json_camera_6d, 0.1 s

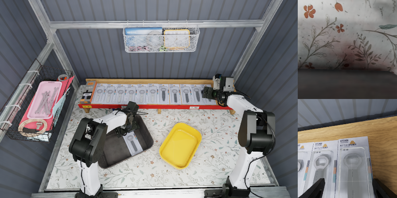R 368 -38 1018, -12 -13 98, 98 14 14, 76. L -131 188 983, -10 44 89, 89 -36 28, 83. Camera 902, -1 -62 -78
{"right": {"position": [0.368, -0.038, 1.018], "rotation": [0.160, -0.981, -0.108, 0.980, 0.144, 0.140], "gripper": 0.076}, "left": {"position": [-0.131, 0.188, 0.983], "rotation": [-0.446, -0.823, 0.353, 0.889, -0.362, 0.280], "gripper": 0.083}}

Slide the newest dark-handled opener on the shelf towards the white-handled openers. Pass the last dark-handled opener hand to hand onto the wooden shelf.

{"right": {"position": [0.368, -0.038, 1.018], "rotation": [0.160, -0.981, -0.106, 0.980, 0.145, 0.139], "gripper": 0.075}, "left": {"position": [-0.131, 0.188, 0.983], "rotation": [-0.446, -0.823, 0.353, 0.889, -0.362, 0.280], "gripper": 0.084}}
